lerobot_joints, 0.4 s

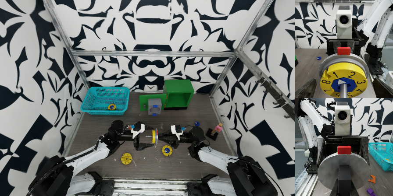R joints 24 79 24 62 -67 6, 210 -42 240, -1 100 4, 100 1 -1, 14. L joints -34 75 33 35 56 5, 208 6 249, 1 -100 -5, -100 -1 0, 91. Camera -60 27 873, 65 0 -76, 2 -100 1
{"right_j1.pos": 23.9, "right_j2.pos": 78.8, "right_j3.pos": 24.1, "right_j4.pos": 61.5, "right_j5.pos": -66.7, "right_j6.pos": 6.5, "right_grip.pos": 15, "left_j1.pos": -34.2, "left_j2.pos": 75.1, "left_j3.pos": 33.3, "left_j4.pos": 35.5, "left_j5.pos": 56.1, "left_j6.pos": 5.5, "left_grip.pos": 96}

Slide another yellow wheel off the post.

{"right_j1.pos": 23.9, "right_j2.pos": 78.8, "right_j3.pos": 24.1, "right_j4.pos": 61.6, "right_j5.pos": -66.8, "right_j6.pos": 6.5, "right_grip.pos": 0, "left_j1.pos": -34.3, "left_j2.pos": 75.3, "left_j3.pos": 33.7, "left_j4.pos": 35.4, "left_j5.pos": 56.0, "left_j6.pos": 5.4, "left_grip.pos": 66}
